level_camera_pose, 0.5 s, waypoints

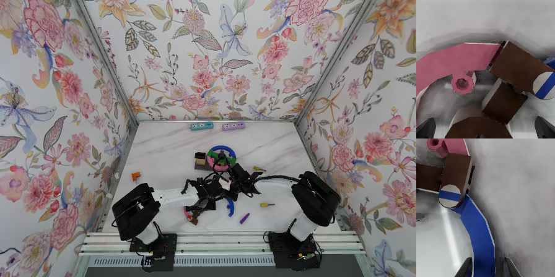R 80 872 348, -52 85 8, 28 8 96, 29. L -32 875 287, -1 98 17, 100 0 6, 91. Camera 892, 0 77 63, 100 0 0
R520718337448585508528508596029 L492719322499598517600500506091

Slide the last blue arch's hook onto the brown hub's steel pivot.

R522719339452586514532503595029 L492719322499598517600500506092
